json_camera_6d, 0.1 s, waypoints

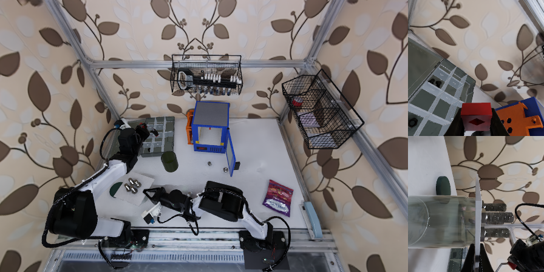R -267 259 807, -94 -26 24, -2 -65 -76, 4. L -309 -44 876, -3 -60 80, 70 -59 -41, 28. Camera 895, -2 -63 -78
{"right": {"position": [-0.267, 0.259, 0.807], "rotation": [-0.351, 0.720, -0.599, -0.020, -0.645, -0.764], "gripper": 0.004}, "left": {"position": [-0.309, -0.044, 0.876], "rotation": [-0.716, -0.545, -0.436, 0.697, -0.586, -0.413], "gripper": 0.028}}

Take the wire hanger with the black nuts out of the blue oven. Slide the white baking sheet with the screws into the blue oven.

{"right": {"position": [-0.268, 0.258, 0.806], "rotation": [-0.350, 0.720, -0.599, -0.022, -0.646, -0.763], "gripper": 0.000}, "left": {"position": [-0.329, -0.050, 0.888], "rotation": [-0.783, -0.514, -0.350, 0.622, -0.637, -0.455], "gripper": 0.000}}
